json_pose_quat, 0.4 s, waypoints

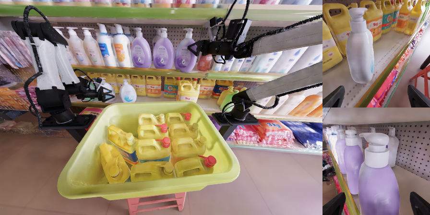R 281 -220 459, 71 71 -1, 70 -71 4, 94. L 299 338 147, 49 -82 -29, -86 -51 2, 94. Camera -326 -5 495, 79 -5 -61, -5 -100 2
{"right": {"position": [0.281, -0.220, 0.459], "rotation": [0.256, -0.651, -0.284, -0.656], "gripper": 0.094}, "left": {"position": [0.299, 0.338, 0.147], "rotation": [0.301, 0.700, -0.390, 0.516], "gripper": 0.094}}

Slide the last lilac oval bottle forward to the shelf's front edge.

{"right": {"position": [0.287, -0.226, 0.415], "rotation": [0.241, -0.706, -0.279, -0.605]}, "left": {"position": [0.299, 0.338, 0.148], "rotation": [0.303, 0.701, -0.388, 0.516]}}
